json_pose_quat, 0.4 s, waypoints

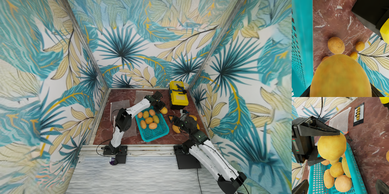R 220 -183 205, 76 47 -45, 5 -74 -68, 92. L 311 -126 178, -1 -66 -75, 48 -66 58, 65. Camera -107 58 905, 62 -2 -78, -1 -100 2
{"right": {"position": [0.220, -0.183, 0.205], "rotation": [0.340, -0.842, 0.130, -0.399], "gripper": 0.092}, "left": {"position": [0.311, -0.126, 0.178], "rotation": [0.342, 0.907, 0.229, -0.093], "gripper": 0.065}}

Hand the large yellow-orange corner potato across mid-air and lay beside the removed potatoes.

{"right": {"position": [0.232, -0.180, 0.227], "rotation": [0.363, -0.799, 0.170, -0.449], "gripper": 0.093}, "left": {"position": [0.308, -0.135, 0.200], "rotation": [0.370, 0.898, 0.216, -0.101], "gripper": 0.025}}
